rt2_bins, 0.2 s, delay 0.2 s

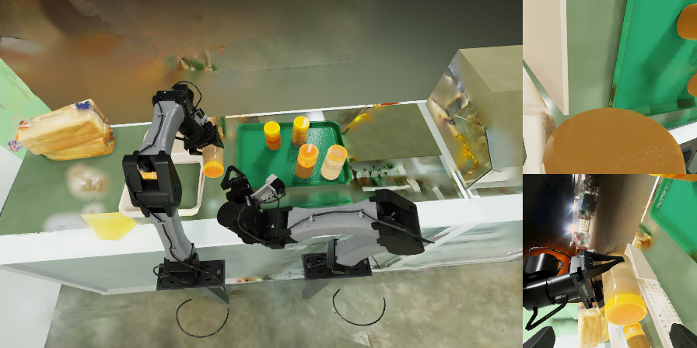R 205 58 225, 95 20 -22, -17 -25 -95, 89. L 368 144 155, 3 -39 -92, 11 -91 40, 59. Camera -175 2 897, 50 -1 -86, -6 -100 -2

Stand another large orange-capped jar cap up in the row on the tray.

0 128 128 128 128 128 128 8 125 124 130 123 133 139 121
